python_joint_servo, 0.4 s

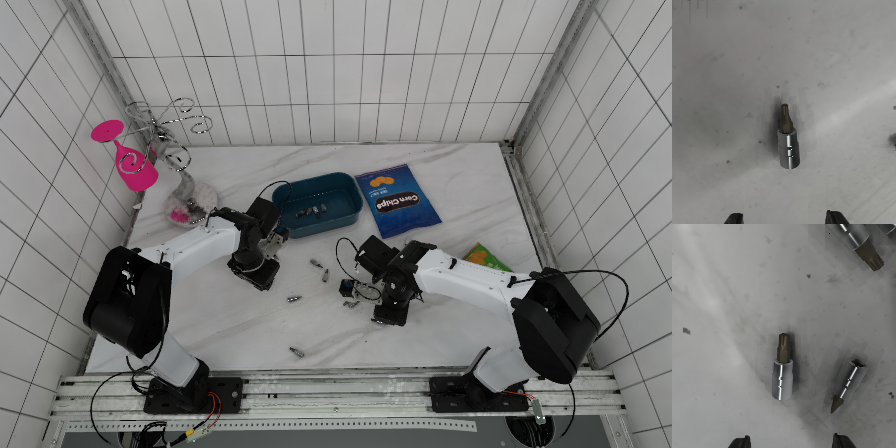R joints 47 84 52 -54 -3 -27, 163 -116 56, 1 8 -100, 96 -27 -1, 35. L joints -26 92 59 -55 1 6, 248 179 54, 3 -3 -100, -53 -85 1, 35. Camera -175 -3 909, 57 0 -82, 0 -100 -1
right.servo_j([0.816, 1.463, 0.908, -0.946, -0.050, -0.471])
right.gripper.move(0.035)
left.servo_j([-0.449, 1.606, 1.027, -0.952, 0.019, 0.109])
left.gripper.move(0.035)

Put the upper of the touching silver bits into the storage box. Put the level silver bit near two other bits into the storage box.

right.servo_j([0.818, 1.471, 0.906, -0.948, -0.072, -0.475])
left.servo_j([-0.454, 1.621, 1.036, -0.927, 0.009, 0.078])
